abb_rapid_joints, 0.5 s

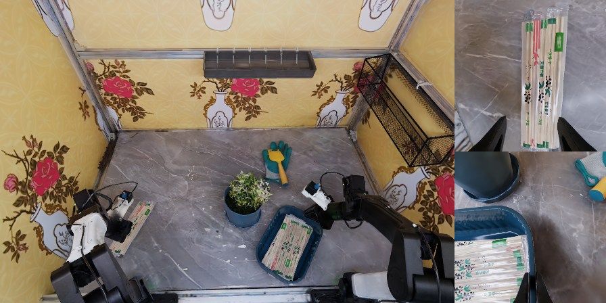R joints -7 79 38 -33 -40 -51, 262 -233 66, 31 61 -73, 79 -60 -16, 6. L joints 32 73 39 -38 10 53, 232 414 57, 36 0 -93, -35 -93 -14, 58. Camera -137 62 882, 65 -2 -76, -3 -100 0
T_ROB_R: MoveAbsJ [-7.1,78.8,38.0,-33.2,-40.1,-51.3], vmax, fine, tool0;
T_ROB_R: g_MoveTo 5.6;
T_ROB_L: MoveAbsJ [32.2,73.5,39.4,-38.2,10.4,52.9], vmax, fine, tool0;
T_ROB_L: g_MoveTo 57.6;

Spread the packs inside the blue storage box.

T_ROB_R: MoveAbsJ [-7.0,79.0,37.8,-33.9,-39.3,-50.8], vmax, fine, tool0;
T_ROB_R: g_MoveTo 0.0;
T_ROB_L: MoveAbsJ [11.0,56.2,45.9,-61.6,5.0,34.7], vmax, fine, tool0;
T_ROB_L: g_MoveTo 56.7;
